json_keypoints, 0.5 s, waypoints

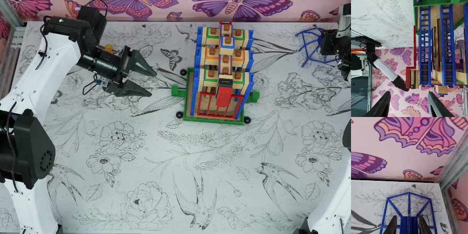R 623 -473 98, 88 2 -48, 3 -100 1, 29. L 375 67 219, -17 -85 -49, 98 -20 1, 54. Camera 3 2 866, 40 0 -92, 0 -100 0
{"right": {"points": [517.6, -475.9, 155.8, 622.2, -449.1, 98.0, 623.6, -497.5, 98.4]}, "left": {"points": [395.1, 169.5, 278.5, 410.8, 59.7, 219.7, 338.7, 74.5, 218.9]}}

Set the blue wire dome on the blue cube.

{"right": {"points": [526.7, -476.5, 148.9, 630.6, -452.0, 89.1, 630.9, -499.9, 89.2]}, "left": {"points": [395.2, 169.5, 278.7, 411.3, 59.6, 219.9, 338.3, 74.6, 219.1]}}
